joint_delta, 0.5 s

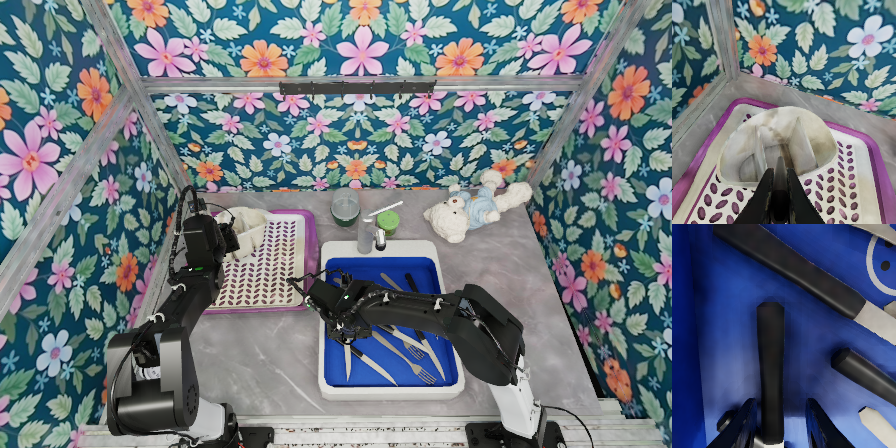R joints 59 120 87 -48 12 57, 250 40 24, 25 0 -97, 2 -100 0, 36. L joints 6 86 51 10 -3 -12, 451 363 184, 89 15 -44, 24 -96 16, 10. Camera -109 70 892, 63 0 -78, -1 -100 -1

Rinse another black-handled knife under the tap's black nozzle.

R502503491509501496501 L501506501504504495490
